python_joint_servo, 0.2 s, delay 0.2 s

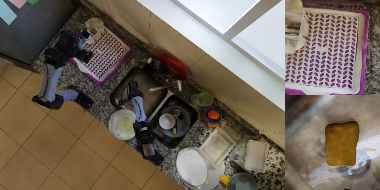R joints 51 123 83 -53 -5 -92, 217 -6 126, -12 1 -99, 59 80 -6, 25. L joints 14 76 100 -85 7 10, 272 360 458, 49 1 -87, 4 -100 1, 92. Camera 208 -82 1473, 6 4 -100, 62 -79 0
right.servo_j([0.896, 2.148, 1.443, -0.920, -0.091, -1.612])
right.gripper.move(0.025)
left.servo_j([0.236, 1.322, 1.741, -1.478, 0.121, 0.174])
left.gripper.move(0.092)

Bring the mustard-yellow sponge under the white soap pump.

right.servo_j([0.879, 2.173, 1.438, -0.852, -0.161, -1.635])
right.gripper.move(0.026)
